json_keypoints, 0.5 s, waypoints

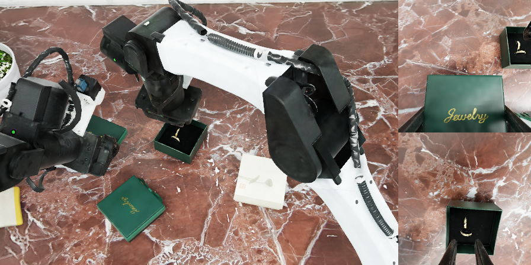R 345 28 71, 17 -9 -98, -39 -92 2, 23. L 294 175 78, 57 -27 -77, -43 -90 0, 84. Camera -119 -12 727, 55 0 -83, -1 -100 0
{"right": {"points": [324.4, 39.2, 188.4, 353.1, 48.0, 70.2, 336.4, 7.9, 71.2]}, "left": {"points": [225.4, 207.5, 170.7, 271.7, 127.6, 77.9, 316.4, 221.8, 77.8]}}

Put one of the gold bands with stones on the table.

{"right": {"points": [325.7, 37.8, 145.5, 355.8, 46.8, 27.7, 338.5, 6.4, 28.4]}, "left": {"points": [225.5, 207.4, 170.8, 272.2, 128.5, 78.0, 316.1, 220.9, 77.9]}}
